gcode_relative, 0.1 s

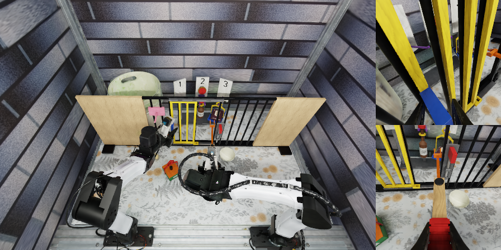R 248 -39 194, 89 -15 -44, -12 -99 9, 23. L 424 135 204, 83 -51 -20, -55 -82 -18, 34. Camera -128 70 886, 64 -1 -77, 0 -100 1

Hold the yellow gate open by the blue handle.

T1 G91 G1 X-9.5 Y0.3 Z-0.3 A0.0 B0.3 C0.6 S0.0
T2 G91 G1 X0.0 Y0.0 Z0.0 A0.0 B0.0 C0.0 S32.5
